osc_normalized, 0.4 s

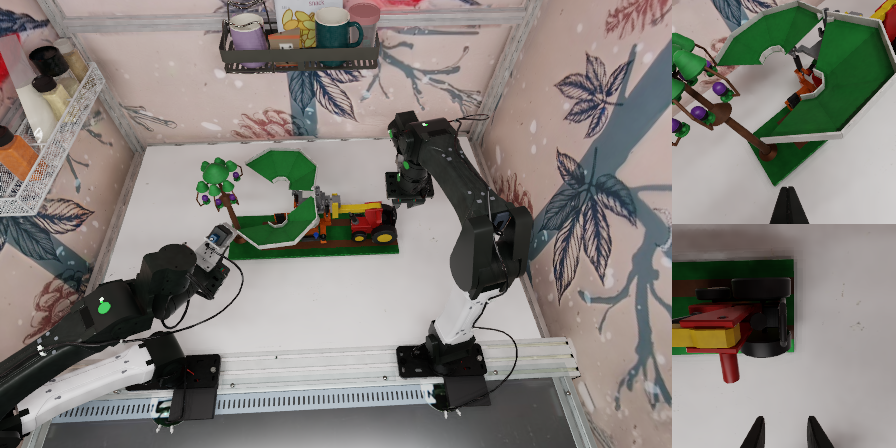R 325 -235 191, 11 0 -99, -2 -100 0, 27. L 191 165 236, 80 -35 -48, -54 -77 -35, 1. Camera -193 -48 893, 55 -3 -83, -4 -100 0

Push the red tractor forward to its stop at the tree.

[0.139, -0.005, -0.145, -0.005, 0.029, -0.006, 0.43, 0.017, -0.055, 0.049, 0.006, -0.069, -0.045, 1.00]
